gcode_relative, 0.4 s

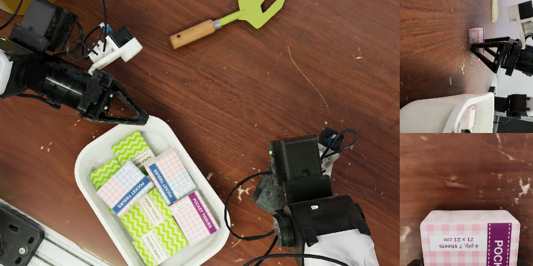R 281 -112 20, 24 -2 -97, 0 -100 2, 63. L 262 155 75, 12 -94 -32, -3 -33 94, 4. Camera 157 -6 760, 18 10 -98, 49 -87 0

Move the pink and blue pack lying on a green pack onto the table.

T1 G91 G1 X-5.4 Y1.6 Z33.3 A-0.3 B0.3 C-0.4 S64.3
T2 G91 G1 X0.0 Y0.0 Z-0.2 A0.0 B0.0 C0.0 S4.0
